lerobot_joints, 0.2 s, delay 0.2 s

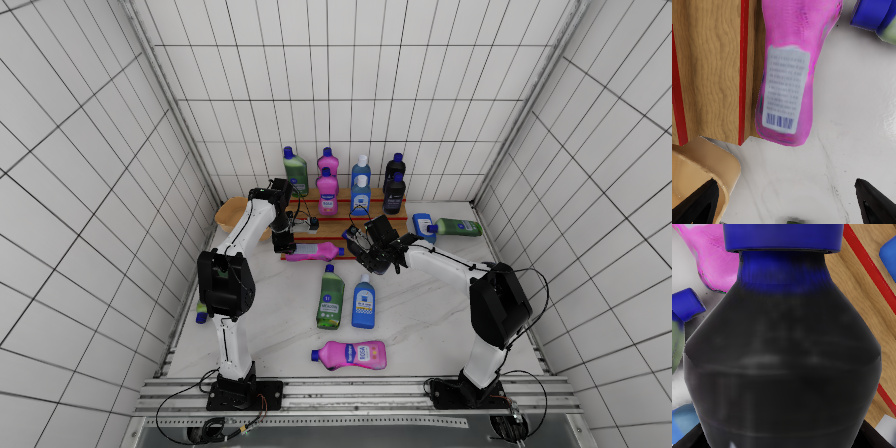R joints 35 105 78 -29 5 -22, 395 -50 125, 51 25 -82, 74 -61 28, 70. L joints -12 116 110 -71 1 70, 429 216 157, 23 -8 -97, -96 -16 -22, 91. Camera -120 54 889, 64 0 -76, 0 -100 -1
{"right_j1.pos": 34.6, "right_j2.pos": 104.9, "right_j3.pos": 77.9, "right_j4.pos": -28.5, "right_j5.pos": 5.3, "right_j6.pos": -22.0, "right_grip.pos": 76, "left_j1.pos": -11.5, "left_j2.pos": 116.0, "left_j3.pos": 109.6, "left_j4.pos": -71.2, "left_j5.pos": 1.4, "left_j6.pos": 69.8, "left_grip.pos": 99}

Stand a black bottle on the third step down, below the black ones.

{"right_j1.pos": 33.5, "right_j2.pos": 101.1, "right_j3.pos": 74.7, "right_j4.pos": -19.0, "right_j5.pos": 6.9, "right_j6.pos": -19.8, "right_grip.pos": 60, "left_j1.pos": -13.3, "left_j2.pos": 120.1, "left_j3.pos": 112.1, "left_j4.pos": -71.5, "left_j5.pos": 2.1, "left_j6.pos": 69.8, "left_grip.pos": 100}
